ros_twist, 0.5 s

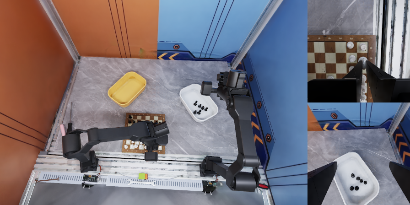R 355 -316 286, 76 -2 -65, -4 -100 -1, 86. L 106 -28 74, 0 -25 -97, -100 -1 0, 4. Camera -105 -19 940, 47 1 -88, 5 -100 1

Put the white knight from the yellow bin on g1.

right_twist: {linear: {x: 0.000, y: 0.000, z: 0.000}, angular: {x: 0.00, y: 0.00, z: 0.00}}
right_gripper: {position: 0.086}
left_twist: {linear: {x: 0.000, y: 0.000, z: -0.050}, angular: {x: 0.00, y: 0.00, z: 0.00}}
left_gripper: {position: 0.000}
